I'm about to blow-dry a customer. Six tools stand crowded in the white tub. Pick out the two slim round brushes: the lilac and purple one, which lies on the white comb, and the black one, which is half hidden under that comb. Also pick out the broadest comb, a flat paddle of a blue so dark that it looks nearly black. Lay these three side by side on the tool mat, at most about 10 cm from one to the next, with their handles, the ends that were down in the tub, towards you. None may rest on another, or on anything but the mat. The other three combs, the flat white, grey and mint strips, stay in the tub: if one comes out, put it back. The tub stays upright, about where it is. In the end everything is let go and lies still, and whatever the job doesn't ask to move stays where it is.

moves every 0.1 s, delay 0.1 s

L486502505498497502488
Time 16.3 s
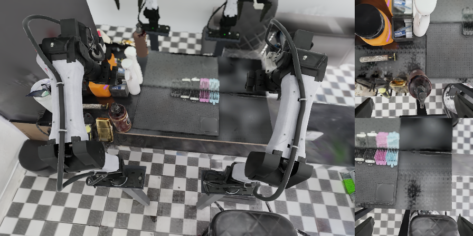C561 R576635358504589545600498495092 L439635363505589544600499491092

L471504509497495505488
L461505513496493507494
L457503514496494508488
L456501514497494509488
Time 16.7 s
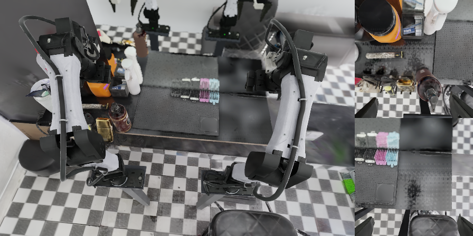C561 R576635358504589545600498495092 L431638366500592540600501497077

L456501513497494509494
L456501513496494509488
L455500513496494509488
L454501513496494509494
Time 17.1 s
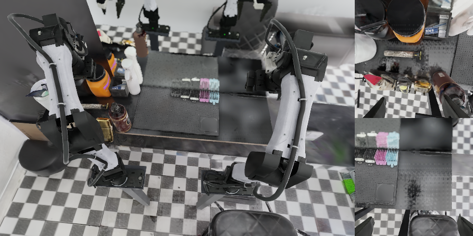C561 R576635358504589545600498495092 L417640371490593534599509505060

L454501512496494510488
L455501512496493510488
L455501512496493510494
L454503512495492510487
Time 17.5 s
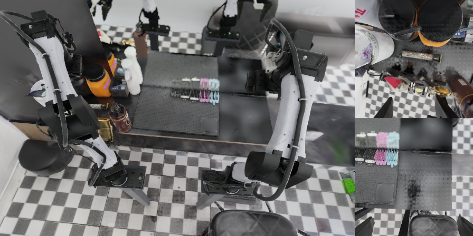C561 R576635358504589545600498495092 L403643376480594528598517512046

L456505511495492510488
L460505509495493509495
L470502506496495507500
L476503504497495507500
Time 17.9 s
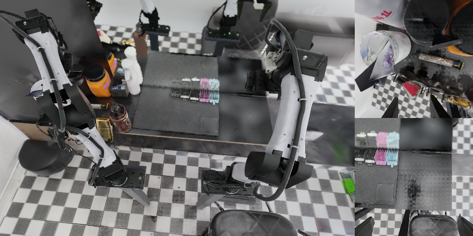C561 R576635358504589545600498495092 L391646380471594520595525519034

L480505502497495506500
L482506503498495506500
L482506504499495506500
L484505503499495505500
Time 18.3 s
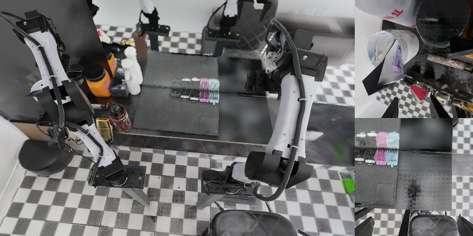C561 R576635358504589545600498495092 L386648381466593516593531520034

L486506501498495504500
L487508502498495503500
L487508503499495503500
L487506503500495504500
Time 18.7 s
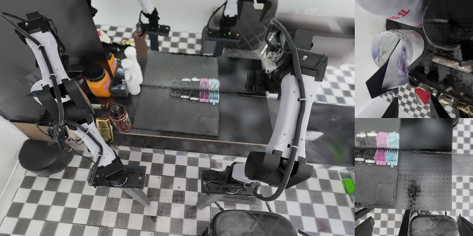C561 R576635358504589545600498495092 L384650381463592513591534522034

L489504501500496503500
L492504499499496502500
L493505499499497501500
L494505499
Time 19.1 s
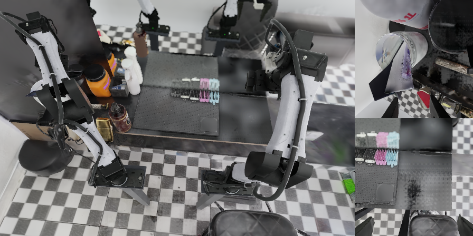C561 R576635358504589545600498495092 L382650382460591513590536523034

L495504499
L495504499
L496504500
L497504500
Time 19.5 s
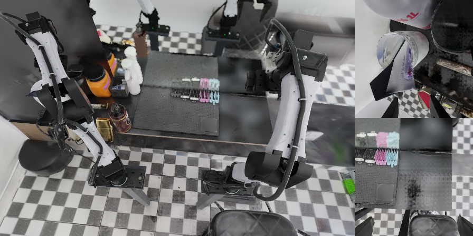C561 R576635358504589545600498495092 L381651382459591512590537525034

L499503500
hold
hold
hold
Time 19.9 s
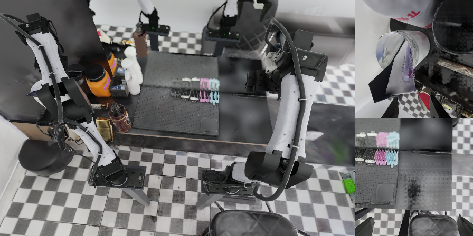C561 R576635358504589545600498495092 L381652382459591511589537525034

hold
L493505501
L485511501500499501500
L483518501
L485522502
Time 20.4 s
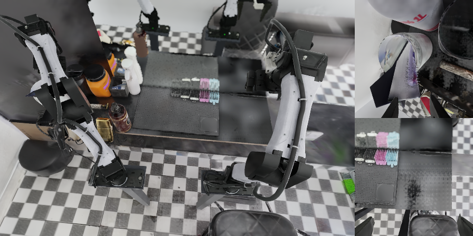C561 R576635358504589545600498495092 L377653382458590512588538528034

L492518502
L494515501
L495512502
L495511502
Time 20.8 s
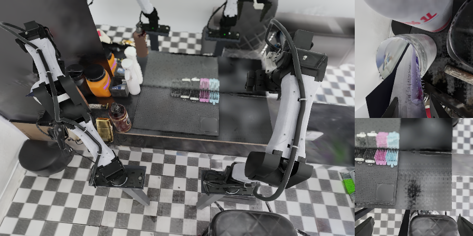C561 R576635358504589545600498495092 L374659383458590511588538529034

L497511502
L498511502
L498510502
L497510502
